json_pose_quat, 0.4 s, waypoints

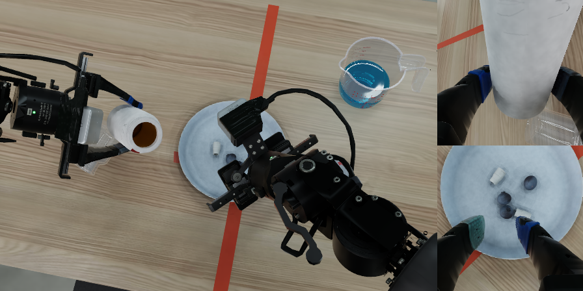R 280 -6 54, 39 37 -85, 69 -73 0, 29. L 301 157 91, 21 -82 -53, -88 8 -47, 50. Camera 57 -6 656, 38 6 -92, 15 -99 0
{"right": {"position": [0.280, -0.006, 0.054], "rotation": [0.102, -0.893, -0.354, -0.258], "gripper": 0.029}, "left": {"position": [0.301, 0.157, 0.091], "rotation": [0.171, 0.507, -0.714, 0.451], "gripper": 0.050}}

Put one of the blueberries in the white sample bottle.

{"right": {"position": [0.302, 0.010, 0.039], "rotation": [0.114, -0.876, -0.393, -0.255]}, "left": {"position": [0.301, 0.155, 0.092], "rotation": [0.173, 0.504, -0.714, 0.453], "gripper": 0.025}}
